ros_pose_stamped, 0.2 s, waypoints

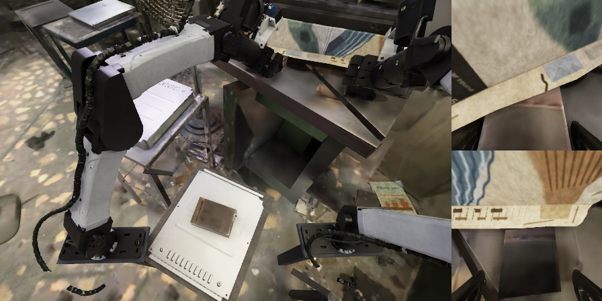R 323 -366 256, 67 -27 -69, -38 -93 0, 92. L 450 -133 235, 54 -64 -55, -76 -65 1, 93. Camera -90 6 563, 56 -3 -83, -2 -100 1
right_pose: {position: {x: 0.3229, y: -0.3658, z: 0.2556}, orientation: {x: 0.903, y: -0.176, z: 0.384, w: 0.076}}
right_gripper: {position: 0.0924}
left_pose: {position: {x: 0.4496, y: -0.1327, z: 0.2349}, orientation: {x: 0.801, y: -0.368, z: 0.427, w: 0.200}}
left_gripper: {position: 0.0932}

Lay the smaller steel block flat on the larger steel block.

right_pose: {position: {x: 0.3228, y: -0.3658, z: 0.2558}, orientation: {x: 0.903, y: -0.176, z: 0.385, w: 0.076}}
right_gripper: {position: 0.0932}
left_pose: {position: {x: 0.4524, y: -0.1339, z: 0.2326}, orientation: {x: 0.803, y: -0.362, z: 0.430, w: 0.198}}
